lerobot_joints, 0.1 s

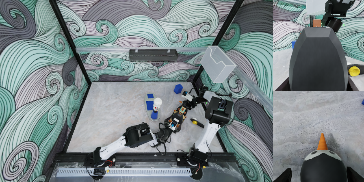R joints -21 122 88 -47 -29 -69, 432 -385 32, 30 40 -87, 77 -64 -3, 80. L joints -74 144 75 79 -33 6, 247 -240 95, 75 -64 14, -65 -76 -1, 78. Camera -138 68 869, 66 -1 -75, 0 -100 0
{"right_j1.pos": -20.9, "right_j2.pos": 122.4, "right_j3.pos": 87.9, "right_j4.pos": -47.3, "right_j5.pos": -28.5, "right_j6.pos": -69.2, "right_grip.pos": 82, "left_j1.pos": -73.6, "left_j2.pos": 144.4, "left_j3.pos": 75.3, "left_j4.pos": 78.5, "left_j5.pos": -33.1, "left_j6.pos": 5.9, "left_grip.pos": 79}

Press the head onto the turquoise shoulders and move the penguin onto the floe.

{"right_j1.pos": -20.4, "right_j2.pos": 122.9, "right_j3.pos": 87.0, "right_j4.pos": -44.4, "right_j5.pos": -27.7, "right_j6.pos": -68.6, "right_grip.pos": 82, "left_j1.pos": -73.6, "left_j2.pos": 144.4, "left_j3.pos": 75.3, "left_j4.pos": 78.5, "left_j5.pos": -33.1, "left_j6.pos": 5.9, "left_grip.pos": 37}
